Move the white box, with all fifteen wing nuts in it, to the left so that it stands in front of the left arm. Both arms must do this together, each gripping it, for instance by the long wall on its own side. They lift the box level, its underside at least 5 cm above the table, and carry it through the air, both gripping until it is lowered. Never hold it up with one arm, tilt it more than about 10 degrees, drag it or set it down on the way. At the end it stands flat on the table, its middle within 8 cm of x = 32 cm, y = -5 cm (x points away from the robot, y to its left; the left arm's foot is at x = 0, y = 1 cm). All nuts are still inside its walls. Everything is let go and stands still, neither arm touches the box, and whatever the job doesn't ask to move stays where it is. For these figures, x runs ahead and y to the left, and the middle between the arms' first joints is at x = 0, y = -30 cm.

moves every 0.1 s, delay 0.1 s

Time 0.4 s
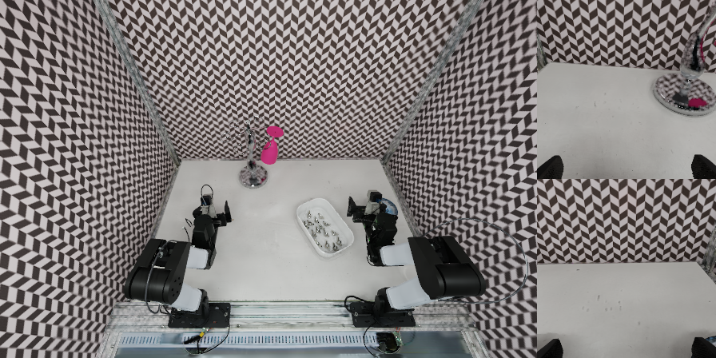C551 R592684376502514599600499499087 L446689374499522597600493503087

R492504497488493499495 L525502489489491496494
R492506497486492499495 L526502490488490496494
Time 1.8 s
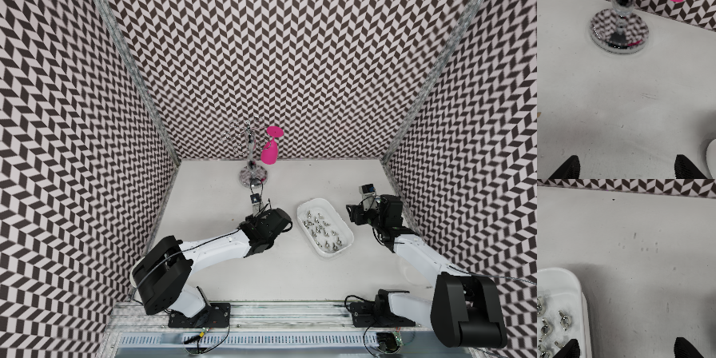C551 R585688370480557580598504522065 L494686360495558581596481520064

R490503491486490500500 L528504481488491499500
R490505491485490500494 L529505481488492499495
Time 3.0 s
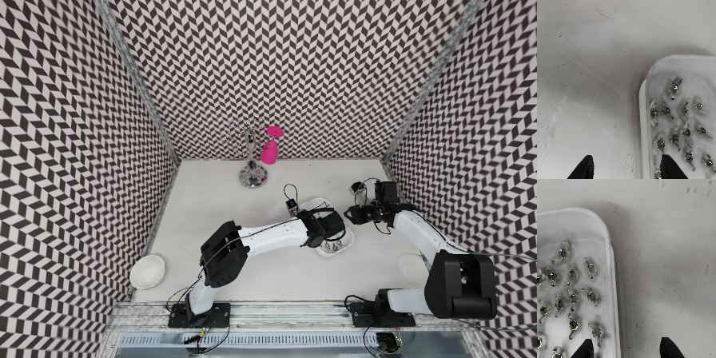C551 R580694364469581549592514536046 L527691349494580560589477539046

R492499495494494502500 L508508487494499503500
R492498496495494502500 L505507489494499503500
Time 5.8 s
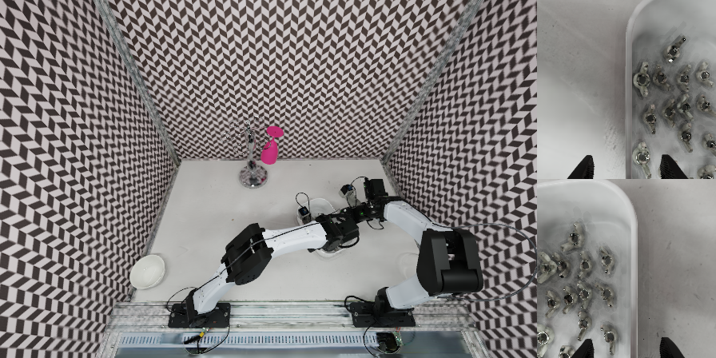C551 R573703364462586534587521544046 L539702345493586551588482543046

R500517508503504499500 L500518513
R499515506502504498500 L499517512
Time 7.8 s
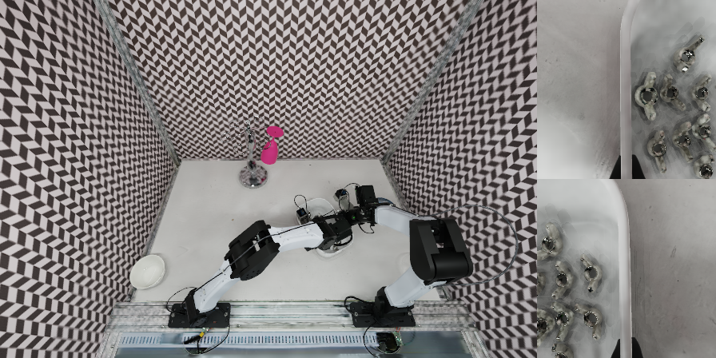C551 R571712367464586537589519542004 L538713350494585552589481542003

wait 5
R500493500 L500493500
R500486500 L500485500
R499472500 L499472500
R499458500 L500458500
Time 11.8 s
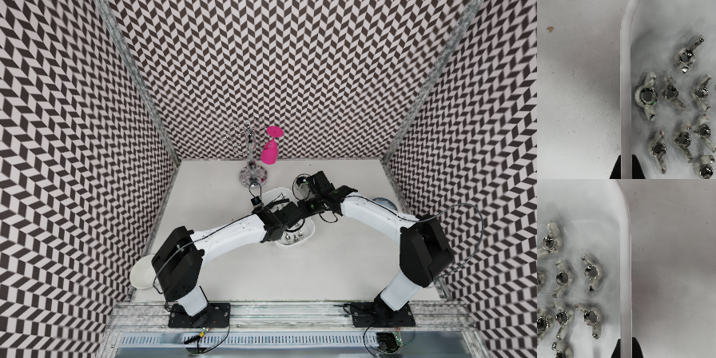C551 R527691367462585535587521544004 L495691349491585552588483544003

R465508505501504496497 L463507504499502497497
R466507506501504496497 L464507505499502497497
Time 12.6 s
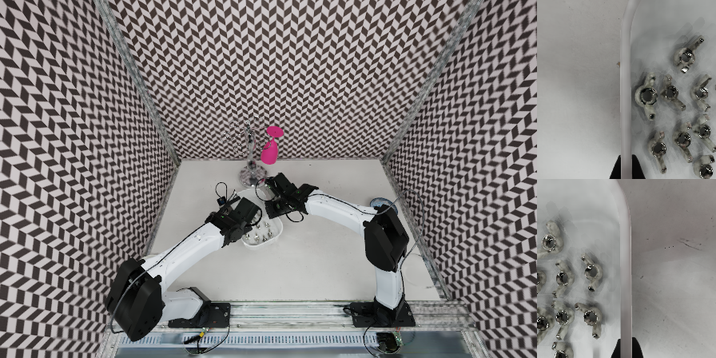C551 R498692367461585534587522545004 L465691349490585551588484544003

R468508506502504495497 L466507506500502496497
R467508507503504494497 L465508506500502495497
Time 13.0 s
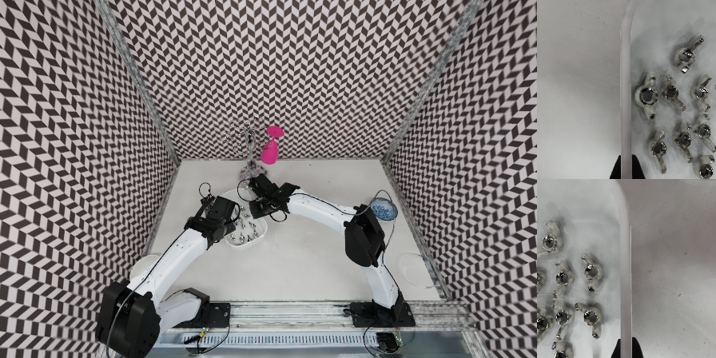C551 R484693367461586533586522545004 L451691349489586550588485545003

R470517507504505494497 L468516507501503495497
R483516508504505494497 L481515508501503495497
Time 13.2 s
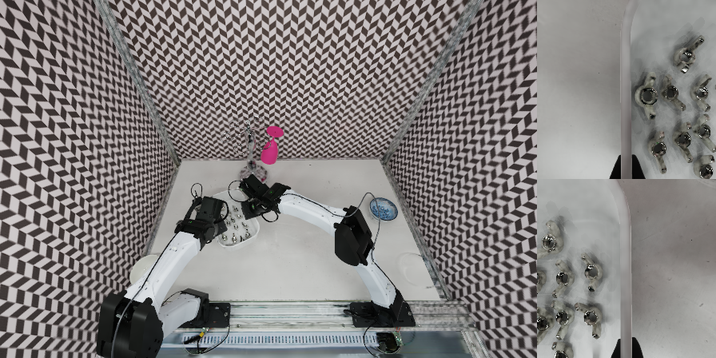C551 R477694366461586532586523545004 L444692348489586549588485545003

R492523509505505495497 L491522509502503495497
R500529510505505495497 L499529511503504495497
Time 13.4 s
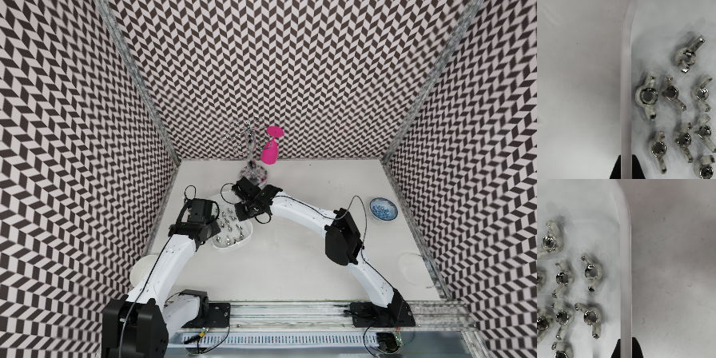C551 R472696366461587531586523545004 L439694348489587548588486546003

R502526511506505495497 L501525512504503495497
R501531511505504496497 L501528511503502496497
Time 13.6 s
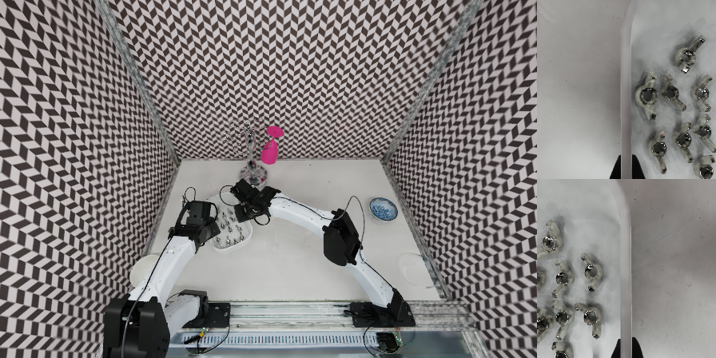C551 R472699366463587532587521544004 L439698348491587549588484545003

R503530511506504497497 L502526511503502497497
R504530512506504498497 L503526511503502497497
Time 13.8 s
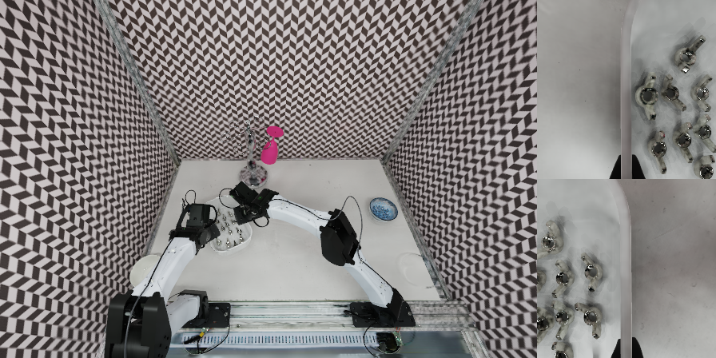C551 R471702365464588532588520544004 L439702348492587548588483545003

R503525512506504498497 L502520511503502498497
R502521512506503498497 L502516511504501498497
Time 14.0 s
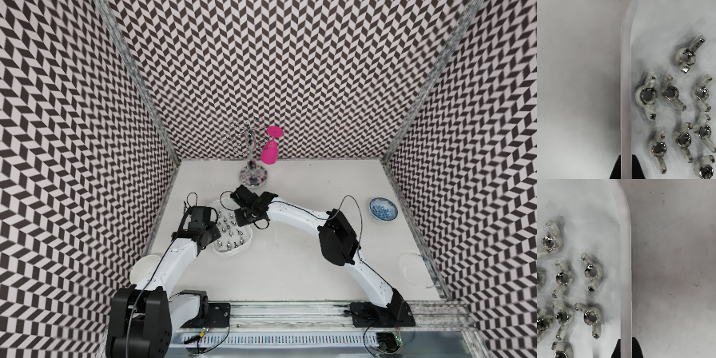C551 R472706365464588531588521543004 L439705348493588548588483544003

R502518513507503498497 L501514511504501498497
R502520512507503498497 L502515510504501498497
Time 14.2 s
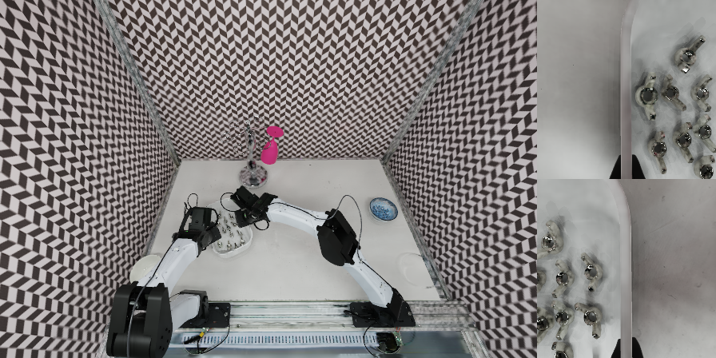C551 R472708365464588532588520543004 L439707348493587548588483544003

R503519512506503498497 L502515510504501498497
R503518512506503498497 L502514510504501498497
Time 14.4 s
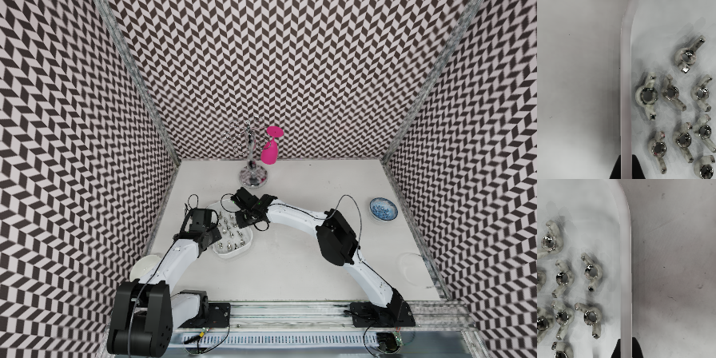C551 R472709365464588532588520543004 L439708348493587548588483544003

R503518512506503498497 L502513510504501498497
R503518511506503498497 L502513510503501498497
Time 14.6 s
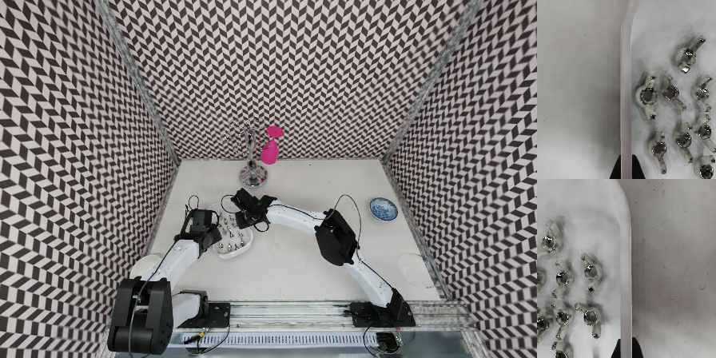C551 R472711365464588532588520543004 L439710348493587548588483544003

R503516511506503498497 L502511510503501498497
R503514511506503498497 L502509509503501498497
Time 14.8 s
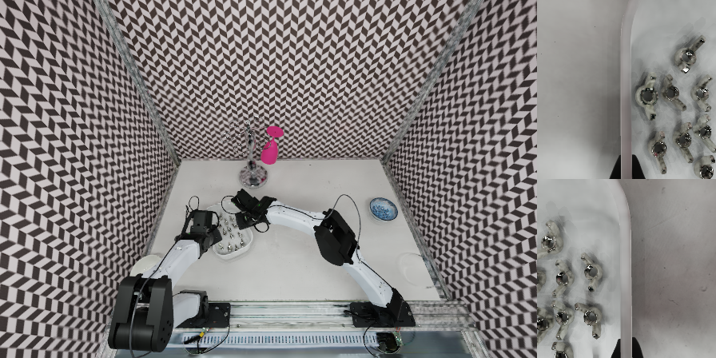C551 R472712366464588532588520543004 L439711348493587548588483544003

R503513509505502498497 L502508507503501497497
R503513508505502498497 L502508506502501497497
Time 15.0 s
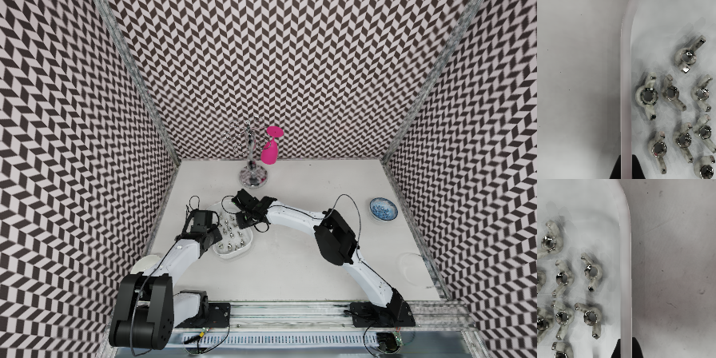C551 R472712366464587533588520543004 L439711349493587549588483543003

R503513508505502498497 L502508505502501497497
R503513508505502498497 L502508505502501497497
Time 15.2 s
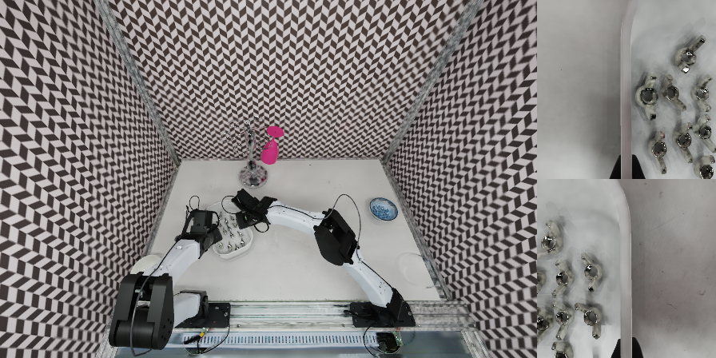C551 R472712367464587534588520543004 L438712349492587550589483543003

R504512506504502497497 L503507503501500497497
R504511504502501497497 L504505501500500497497
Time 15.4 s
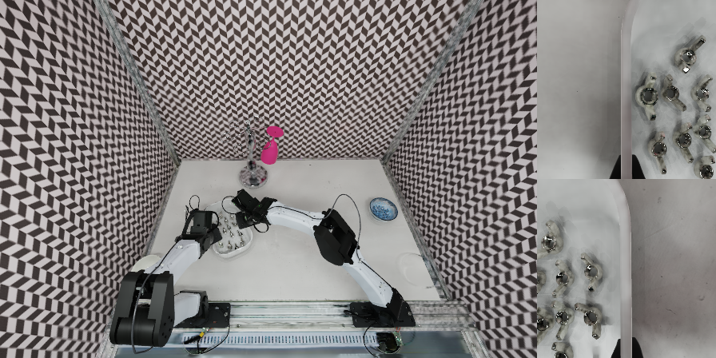C551 R471713367464586536588520543004 L438712350492586551589483542003

R504510502501501497497 L504505499499500497497
R504510502501501497497 L504505499499500497497
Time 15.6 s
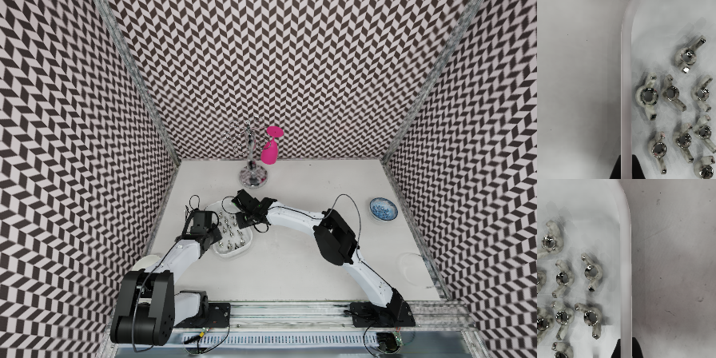C551 R471713368464586536588519542004 L438712351493585551589482542003

R503510502 L504504499499500497497
R503510501 L504504499499500497497
R503510501501501497521 L504504498499500497521
R503509501501501498521 L504504498499500497521
R504509500500500497516 L504503499499500497516
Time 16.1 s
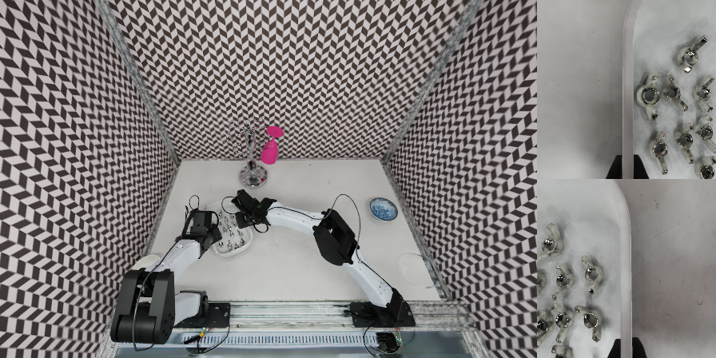C551 R471714369464585538589519542015 L438713350493586551588482543015

R504502497498499498500 L505498502
R502495497 L504497503
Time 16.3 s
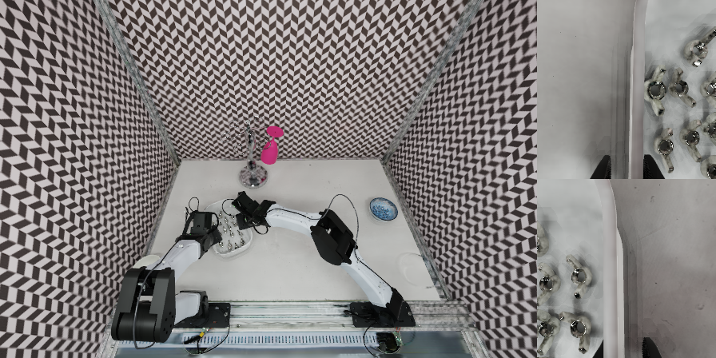C551 R472716369465586538589517542023 L438714350493587549588481544023

R502495497 L503496503
R505486495498499499520 L502487500502502500520
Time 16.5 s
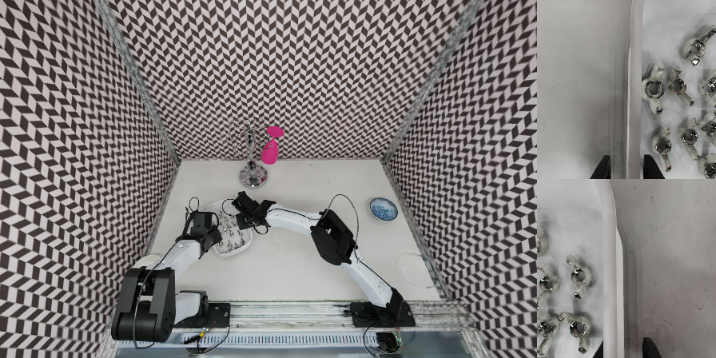C551 R472716369465586538589517542023 L439714350494587549588481544023

R508477494498499499520 L501478497502501501520
R511463492499499500511 L499465492502501501511
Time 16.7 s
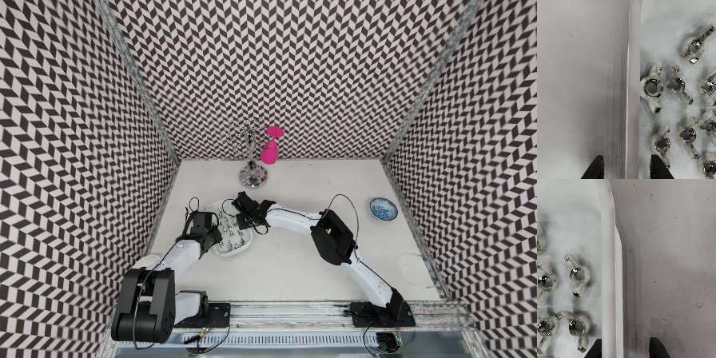C551 R472717368466586538589517541037 L439714349495587550588480544038

R513449491 L498456490
R511439492 L497458487
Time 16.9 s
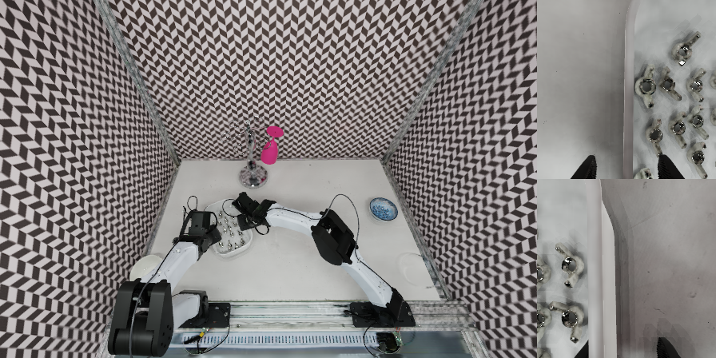C551 R474716367469588536590515541043 L439708349495585552588479543043

R510436493502499504500 L498465484497501501500
R508447494501499503500 L498478483495501501500
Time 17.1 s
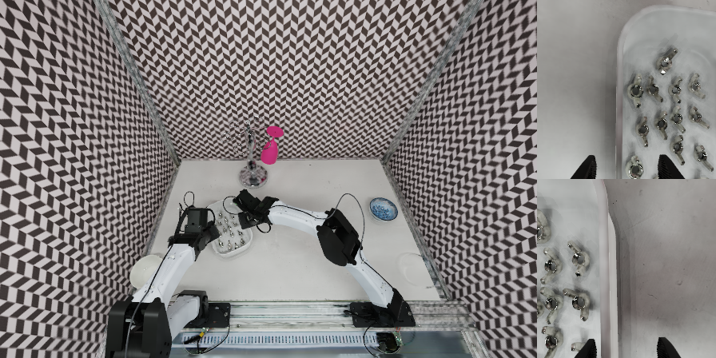C551 R476709366468588536590515541043 L439700348495584555588477543043

R507459495 L498485484494501501500
R504470497 L498491489496501501500
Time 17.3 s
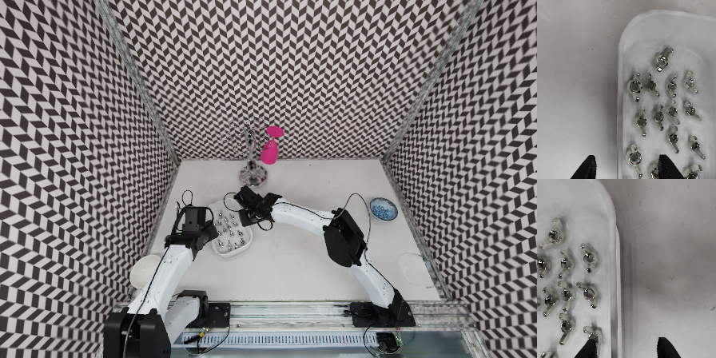C551 R477704365468587536590516541043 L439697346495584553588478543043

R502473498501499503500 L498494493
R499473500502499504500 L499495497
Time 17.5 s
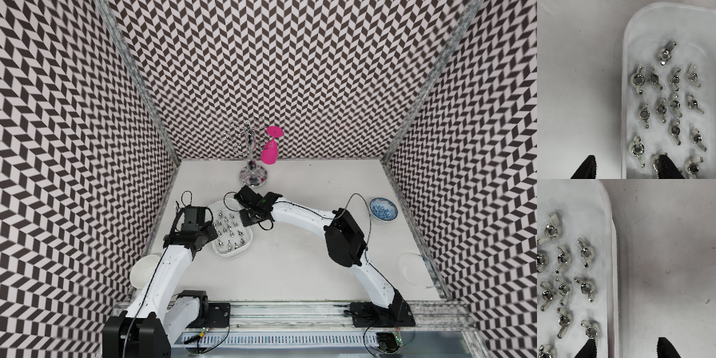C551 R478704365470589535590514541043 L438696345495586551588479543043

R498472501503499505500 L499494499
R498472501503499505500 L499493500
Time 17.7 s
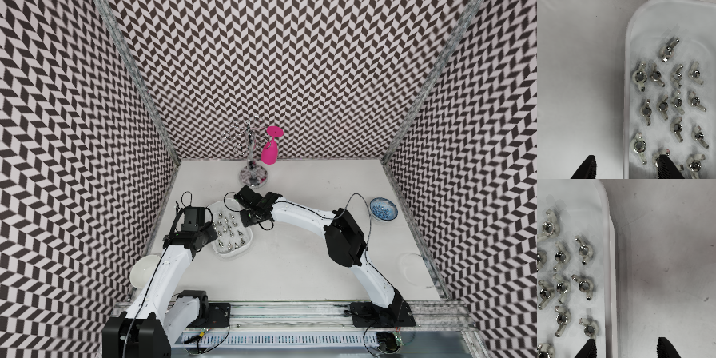C551 R478704365470589535590514541043 L438697344495586550588479544043

R497472501503499505500 L499493501
R498474501502499505500 L499493502
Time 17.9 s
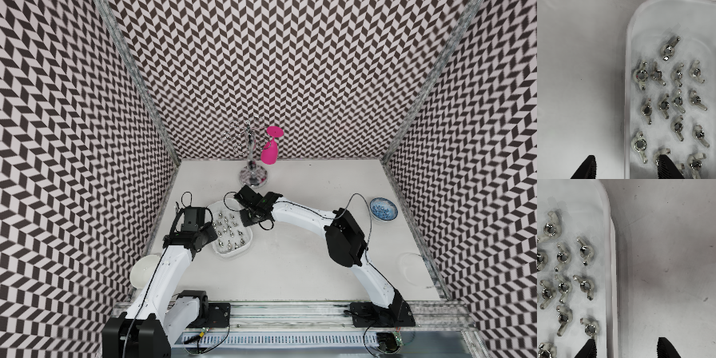C551 R478702365469588536590515541043 L438697344495586550588480544043

R498482501502499503500 L499495502
R499492500 L499498501
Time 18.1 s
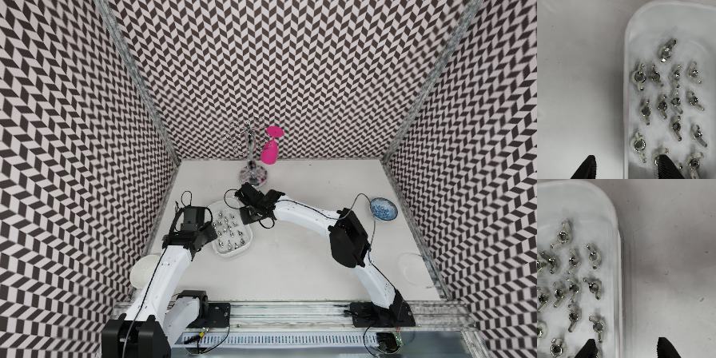C551 R478698365467587537590516541043 L438695344495586551588479543043

hold
R499504499
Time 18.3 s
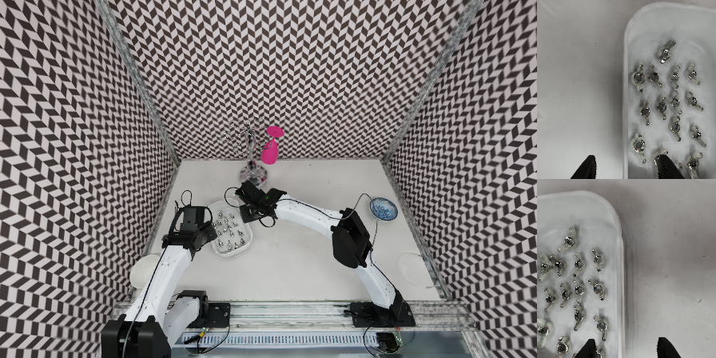C551 R478696365466586538589517542043 L438695344495586551588480543043

R499504499
R499503499
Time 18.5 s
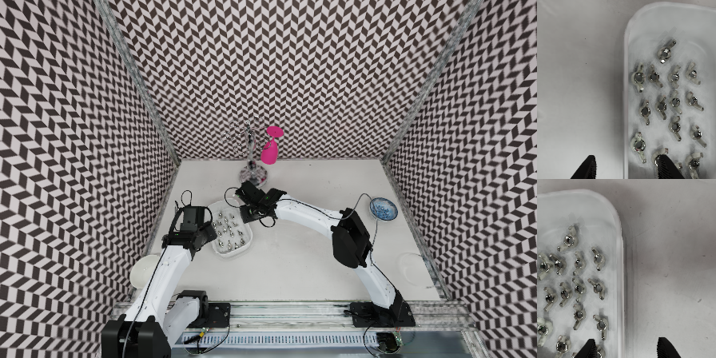C551 R478696365466586538589517542043 L438695344495586551588480542043

R499503500
R499503499
R499503500
R499503500
R499503500
R499503500
R500505500
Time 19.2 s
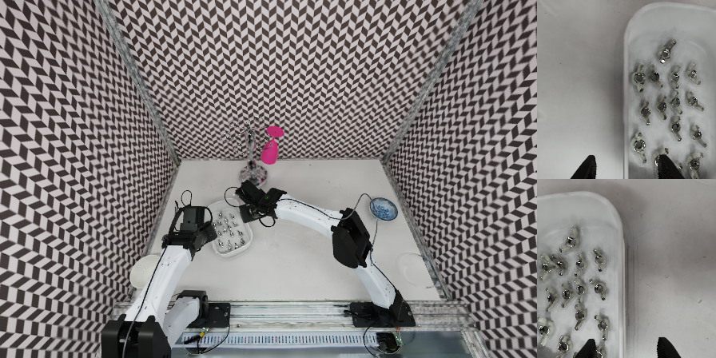C551 R478695365466586538589517542043 L438695344495586551588480542043

R501505500
R501505500
R500505499
R500505499
R500505499
R501505500
R501505500
R501504500
